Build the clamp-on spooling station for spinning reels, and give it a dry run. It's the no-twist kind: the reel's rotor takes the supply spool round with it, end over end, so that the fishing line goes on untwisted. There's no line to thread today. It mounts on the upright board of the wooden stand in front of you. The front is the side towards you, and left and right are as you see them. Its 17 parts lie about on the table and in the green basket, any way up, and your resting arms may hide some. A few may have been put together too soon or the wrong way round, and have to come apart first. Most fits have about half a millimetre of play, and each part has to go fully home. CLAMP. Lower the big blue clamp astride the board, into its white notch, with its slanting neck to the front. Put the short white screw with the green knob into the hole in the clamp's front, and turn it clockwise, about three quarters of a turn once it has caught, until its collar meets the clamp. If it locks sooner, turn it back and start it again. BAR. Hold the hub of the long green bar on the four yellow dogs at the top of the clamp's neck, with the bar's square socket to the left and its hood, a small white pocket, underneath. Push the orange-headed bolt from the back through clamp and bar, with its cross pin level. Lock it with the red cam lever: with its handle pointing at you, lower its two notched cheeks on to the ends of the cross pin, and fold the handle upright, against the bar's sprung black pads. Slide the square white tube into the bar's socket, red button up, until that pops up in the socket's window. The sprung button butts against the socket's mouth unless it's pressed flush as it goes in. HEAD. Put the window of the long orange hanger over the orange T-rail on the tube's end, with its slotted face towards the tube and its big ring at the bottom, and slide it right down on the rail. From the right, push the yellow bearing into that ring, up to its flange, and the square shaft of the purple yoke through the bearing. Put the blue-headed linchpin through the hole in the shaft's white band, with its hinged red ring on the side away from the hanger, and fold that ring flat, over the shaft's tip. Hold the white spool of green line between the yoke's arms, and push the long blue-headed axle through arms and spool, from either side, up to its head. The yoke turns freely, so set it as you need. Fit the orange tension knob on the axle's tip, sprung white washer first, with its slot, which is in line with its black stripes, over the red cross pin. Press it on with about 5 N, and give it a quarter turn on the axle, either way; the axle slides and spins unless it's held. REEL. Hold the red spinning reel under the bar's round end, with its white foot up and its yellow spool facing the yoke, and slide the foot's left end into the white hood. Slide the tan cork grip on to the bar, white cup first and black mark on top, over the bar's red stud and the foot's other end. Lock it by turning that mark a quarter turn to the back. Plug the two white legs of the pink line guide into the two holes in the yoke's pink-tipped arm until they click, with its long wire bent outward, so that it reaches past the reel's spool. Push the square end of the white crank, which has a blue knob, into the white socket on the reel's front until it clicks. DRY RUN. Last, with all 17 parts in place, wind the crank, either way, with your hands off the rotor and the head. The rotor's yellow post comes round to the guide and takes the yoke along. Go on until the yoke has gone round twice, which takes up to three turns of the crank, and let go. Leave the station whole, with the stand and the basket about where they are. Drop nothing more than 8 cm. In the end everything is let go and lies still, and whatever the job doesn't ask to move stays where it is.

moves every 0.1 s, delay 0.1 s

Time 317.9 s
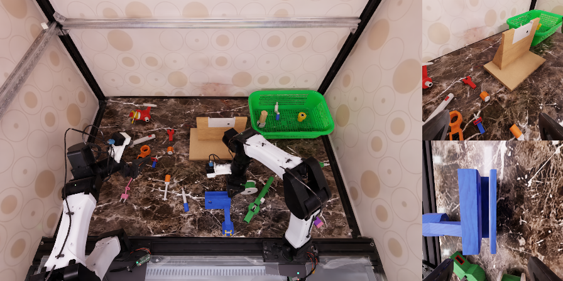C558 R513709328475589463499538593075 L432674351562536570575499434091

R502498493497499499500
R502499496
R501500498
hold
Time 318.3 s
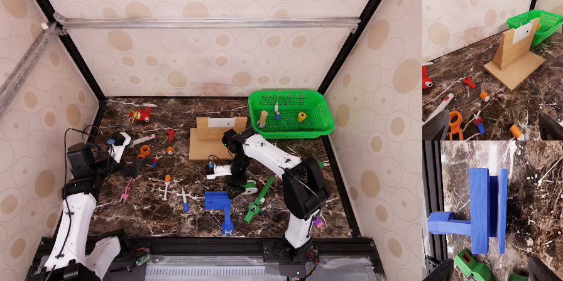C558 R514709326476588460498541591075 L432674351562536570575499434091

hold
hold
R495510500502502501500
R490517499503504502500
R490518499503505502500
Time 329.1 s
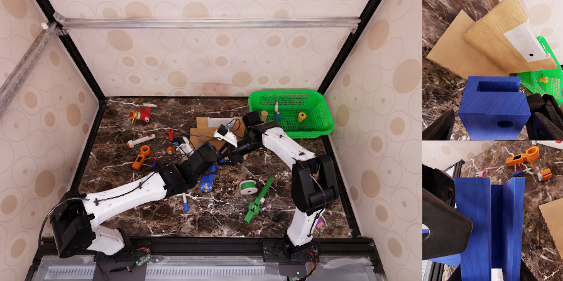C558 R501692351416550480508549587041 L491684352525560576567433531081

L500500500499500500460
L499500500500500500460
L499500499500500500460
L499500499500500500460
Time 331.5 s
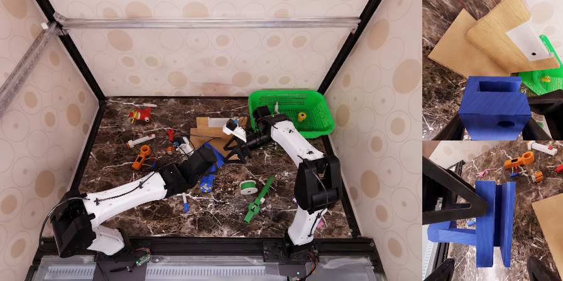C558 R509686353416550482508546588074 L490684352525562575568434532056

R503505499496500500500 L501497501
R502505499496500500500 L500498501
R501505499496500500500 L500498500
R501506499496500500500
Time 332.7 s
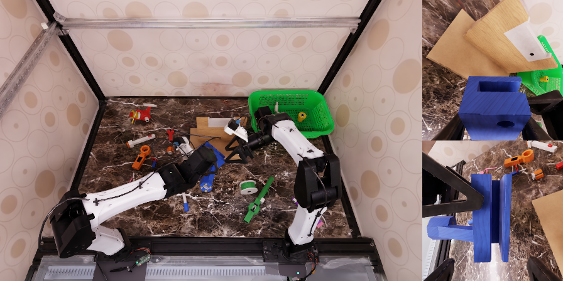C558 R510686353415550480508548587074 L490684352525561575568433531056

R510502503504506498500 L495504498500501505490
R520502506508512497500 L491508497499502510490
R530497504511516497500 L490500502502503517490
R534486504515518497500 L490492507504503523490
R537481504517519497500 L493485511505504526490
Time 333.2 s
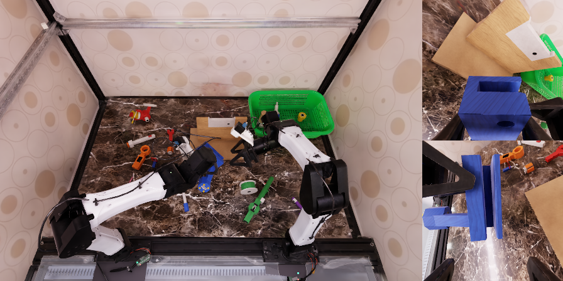C558 R517688352414551490517546587074 L489683352523562575573438529056

R539483502516520496500 L496486513506504528490
R540486501515521496500 L494495511504505531490
R541487500515521496500 L492502510503505533490
R541486500515521496500 L493500510503506533490
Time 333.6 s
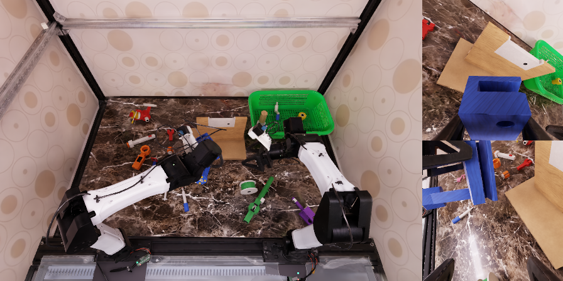C558 R529683350415551514535535587074 L489675357513559580585452522056

R541486501515521496500 L495495511504506532490
R541486501515521496500 L496492512505506532490
R540487500515521496500 L496491513505505532490
R540486500515520497500 L496492514505505533490
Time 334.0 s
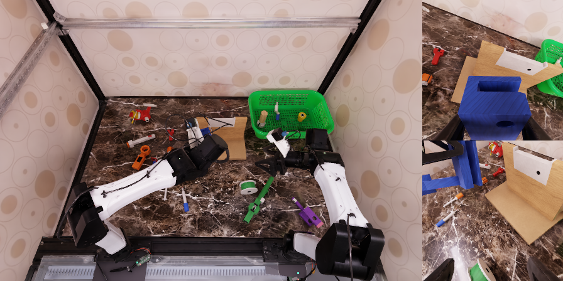C558 R544679348422548540556522580074 L488670361503556583596475513056

R540484500515520497500 L496492514505505533490
R540484500515520497500 L496491515506505533490
R539484498515519498500 L496490516506504532490
R538483497514518497500 L497488518507504531490
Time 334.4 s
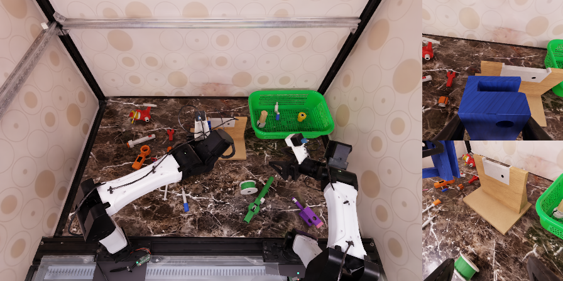C558 R556676346433544560571513570074 L488666365495550586600496507056

R539481497514518497500 L499486519507503530490
R525485499511512497500 L499485519507503530490
R512490501508506498500 L500484520508503529490
R502494502505502498500 L499485520508503529490
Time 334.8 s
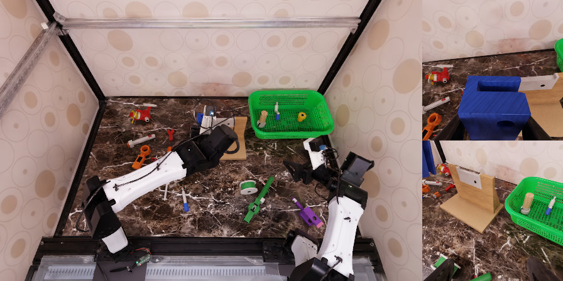C558 R567672345446539575582505557074 L489660369489541590598521502056

R500495502503501499500 L499486520507503530490
R500496502503501499500 L500490519506503531490
R500496502503501498500 L500495518505503531490
R500496502503501498500 L500495518505502531490
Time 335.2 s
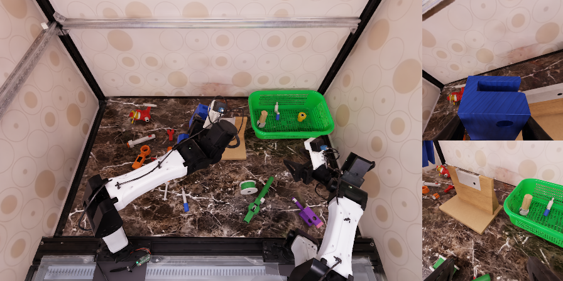C558 R567672345447538576583504556074 L489654373485531594590544500056

R500497501 L500496518505502530490
L502500517504501531490
L504504517504501531490
R501502501 L509510516502500531490
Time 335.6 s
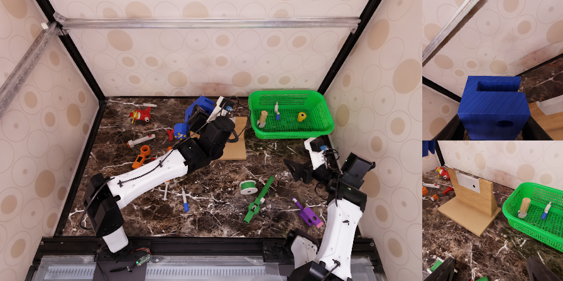C558 R567670345447536577583502556074 L489649377482520596576565501056

L513514515501499530490
R501502500 L522516513501499528490
L529515510501499526490
L532517509500499525490
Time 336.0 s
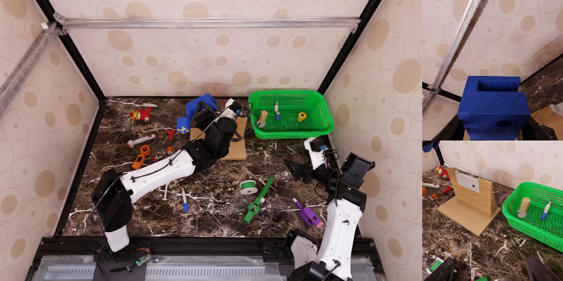C558 R567670346447536577583502556074 L492651381477512597555583503056

L534518508500500523490
L531519508500499522490
L528520509499499521490
L527520509499498520490
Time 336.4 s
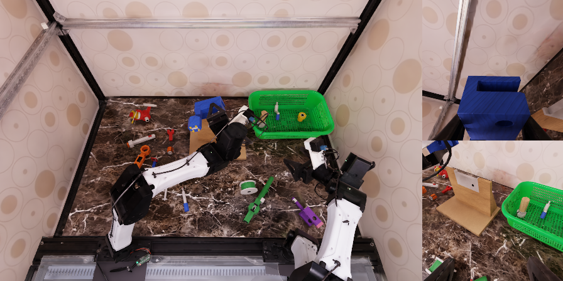C558 R567671346448537577583502556074 L500657384475506597535594503056

L527520508499499519490
L526521507499500517490
L523521506499500515490
L519518505499500511490
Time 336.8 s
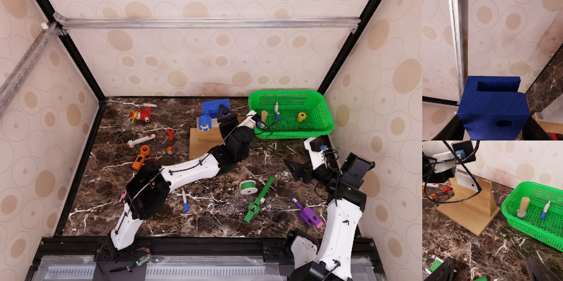C558 R567671346448537577583502556074 L507662386472502596517599502056

L516517505499501509490
L514516505499501507490
L513516505499502507490
L512518505499502506490
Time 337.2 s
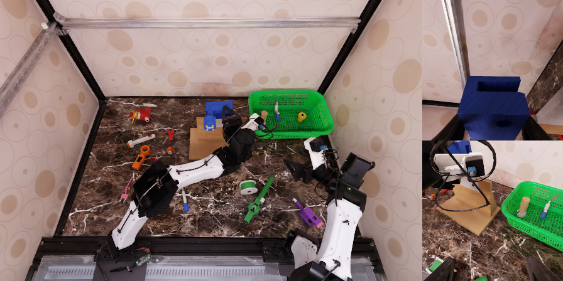C558 R567671345448537577583502556074 L509665387471500596508600502056

L512519506498502506490
L512520506498502506490
L512520506498502506490
L511518505498502505490
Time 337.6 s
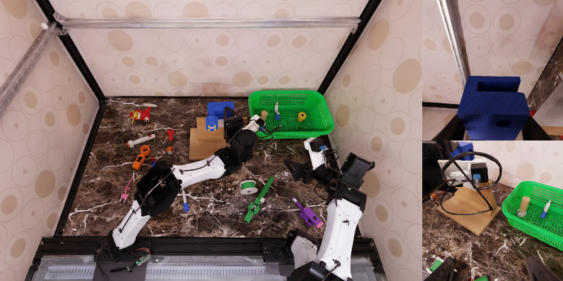C558 R567671345448537577583502556074 L510667388471500596504600501056

L510515504499502503490
L509512504499502502490
L509511503
L509511503
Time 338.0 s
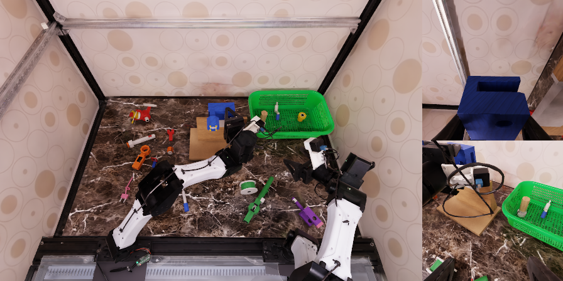C558 R567671345448537577583502556074 L511668388471500596501600501056

L509512503
L507512503499502502490
L505509502
L503503501
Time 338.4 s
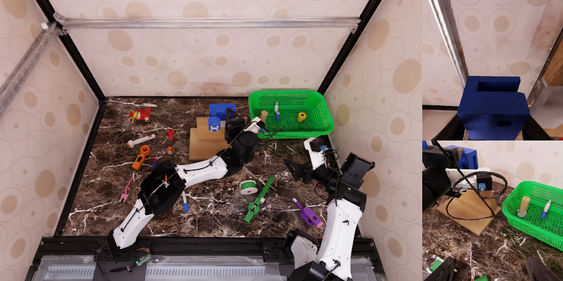C558 R567671345448537577583502556074 L512671389471500596500600500056

L502499500
L501497500
L501498500
hold
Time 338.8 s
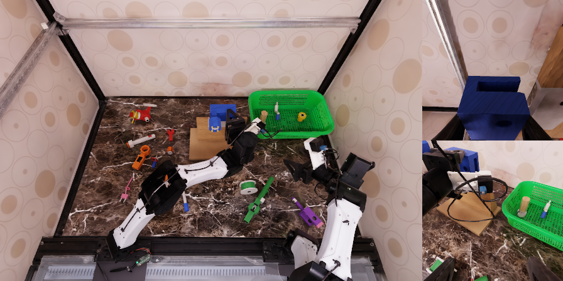C558 R567671345448537577583502556074 L512672389472500596500600500056

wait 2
L499501500
L499504500500501499490
L499507500
L498511500
L497513499
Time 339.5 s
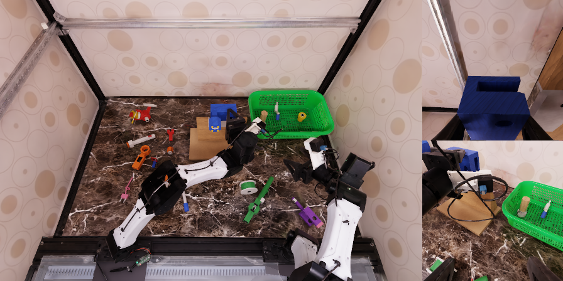C558 R567671345448537577583502556074 L513672389473500596501600500056

L497516499
L497516499498501501490
L498516500
L498516500
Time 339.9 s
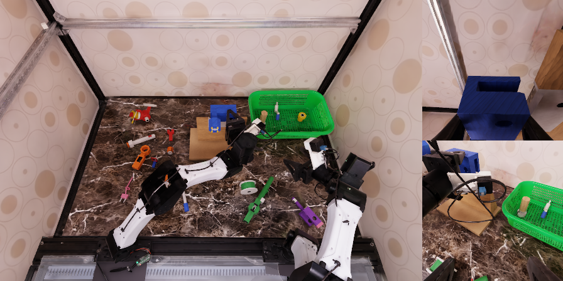C558 R567671345448537577583502556074 L513673389474500596501600501056

L498515499
L497516499
L497516499
L497516500
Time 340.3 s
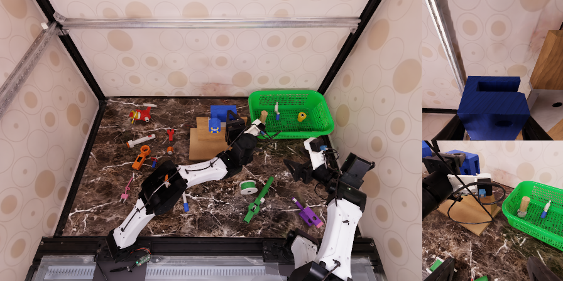C558 R567671345448537577583502556074 L513674389474500597501600500056

L497516500
L497517500
L497518500
L497519500
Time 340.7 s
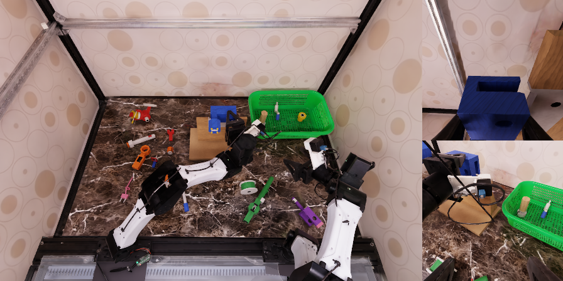C558 R567671345448537577583502556074 L513674389474500597501600500056

L497519500
L497519499
L497519500
L498514499
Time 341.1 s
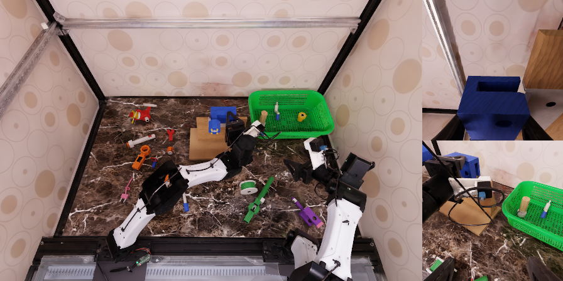C558 R567671345448537577583502556074 L513676389474500597501600500056

L498510499499499500490
L498509499
L498509499
L498509499
L498509499
L498509500
L498509500
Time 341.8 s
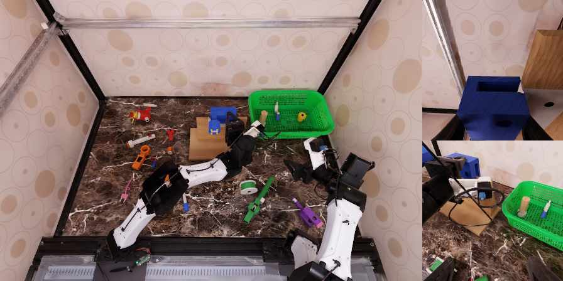C558 R567671345448537577583502556074 L513676389474500597502600501056

L498509500
L499508499
L499508499499499503490
L499508499498500503490
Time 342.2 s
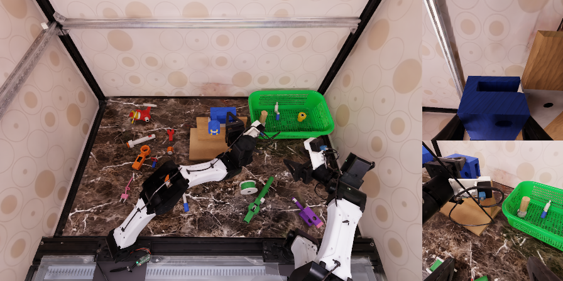C558 R567671345448537577583502556074 L513676389474500597504600501056

L499508500498499503490
L499507500498500503490
L499507500498500504490
L499507499498500504490
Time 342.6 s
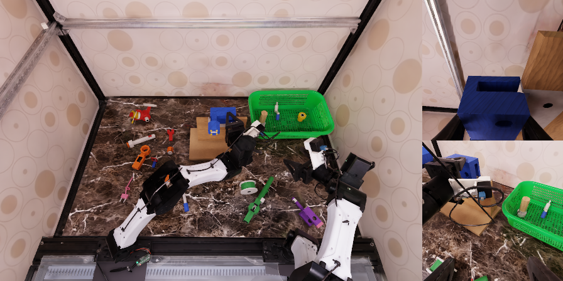C558 R567671345448537577583502556074 L513676389474500597505600501056

L500500500500500500490
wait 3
L500503500
L499506500
L499509500499499502490
L499509500
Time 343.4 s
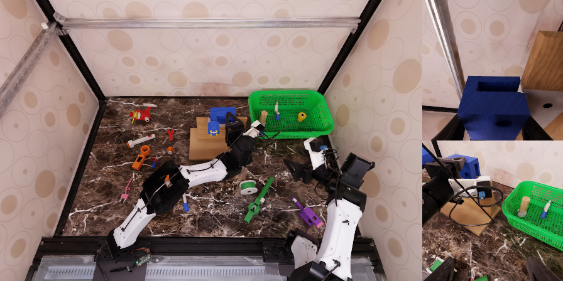C558 R567671345448537577583502556074 L513676389474500597505600502056

L499512500499499503490
L498515500498499503490
L498516500498499503490
L500510500
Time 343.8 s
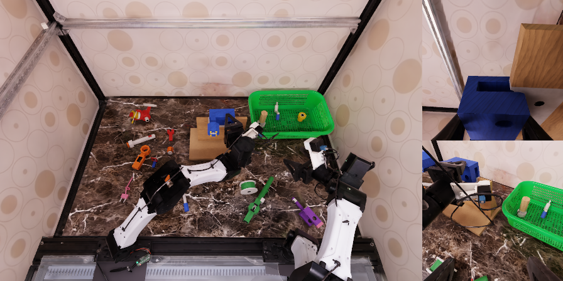C558 R567671345448537577583502556074 L512681389473501596501600499056

L501501500502500498490
L501495500503500497490
L501498500503499497490
L500500500503499497490
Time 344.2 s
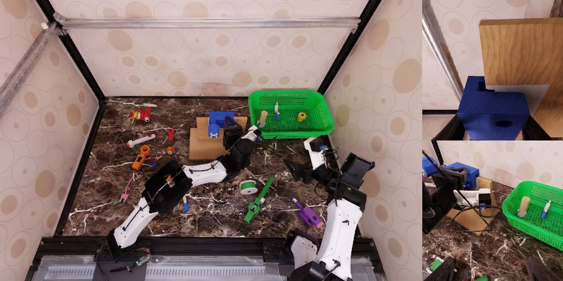C558 R567671345448537577583502556074 L511684389473502596497600497056

L500501500502499497490
L499504500502499497490
L499507500501499497490
L499508500
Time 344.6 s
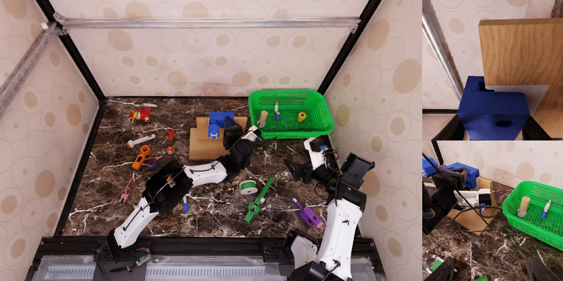C558 R567671345448537577583502556074 L511684389473501596498600498056

L499509500
L498508500501499498490
L498509500
L498511500
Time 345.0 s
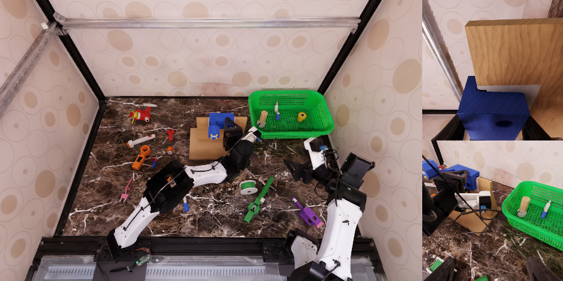C558 R567671345448537577583502556074 L511686389473501596497600498056

L498513500501498499490
L498514500
L498513500500498500490
L498511499
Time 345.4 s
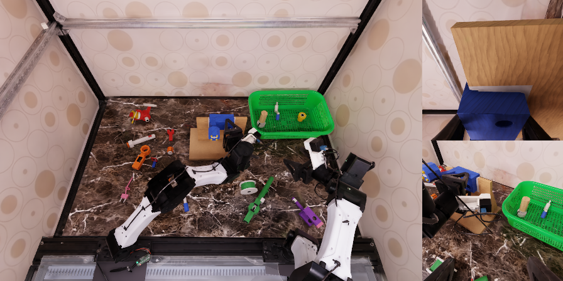C558 R567671345448537577583502556074 L512688389473501596496600498056

L498511499
L497512499499498500490
L497513500
L497514500498498501490
L499513499499499500490
L502512498499500499490
L502512498
L501512499
L500512500
L500512500
L500512500
L500512500
L500512500
L500512500
L501501500502500495490
L502490501504501491490
L504479501506502487490
L505469501509503483490
L506466501509503483490
L507464500509503482490
L506471500508502485490
L505477500506501488490
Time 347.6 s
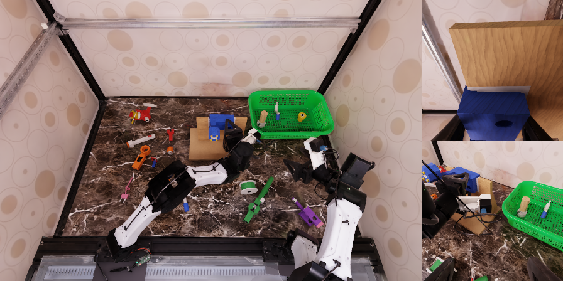C558 R567671345448537577583502556074 L512688389473501596497600498056

L504481500505501491490
L503484500504501492490
L503487500503501494490
L503490500503501495490
L503493499502500496490
L502496499501500497490
L502498499501500498490
L502498499
L502498499
L502497499
L502497499
L502498499
L502497499
L502498499
L501498499
L501497500
L501497499
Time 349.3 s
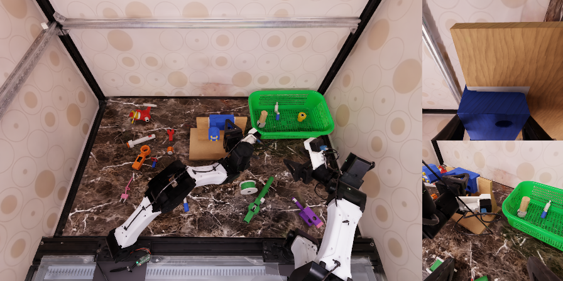C558 R567671345448537577583502556074 L512688389473501596499600499056

L501498499
L501497500
L501497500
L501497500
L501497500
L501497500
L501497500
L501497500
L501497500
L501498500
L501498500
L501498500
L501497500
L501498500
L501498500
L501501499500500501490
L500504499
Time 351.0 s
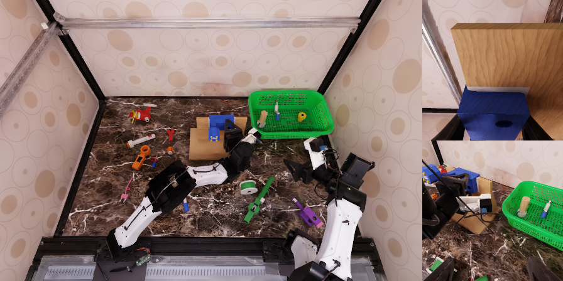C558 R567671345448537577583502556074 L512689389473501596499600499056

L500504499
L500507499499501502490
L500510499498501502490
L500510499498501503490
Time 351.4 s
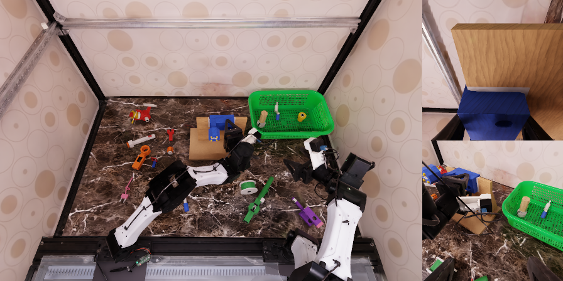C558 R567671345448537577583502556074 L512689389473500596500600499056

L499513499497501504490
L499516499497501505490
L499519499496501505490
L499522498495500506490
L498523498495500507490
L498525498495500507490
L499523499495500507490
L499521499496500506490
L499521499496500506490
L499521499496500506490
L499521499495500506490
L499521499495500506490
L499521499495500506490
L499521499496500506490
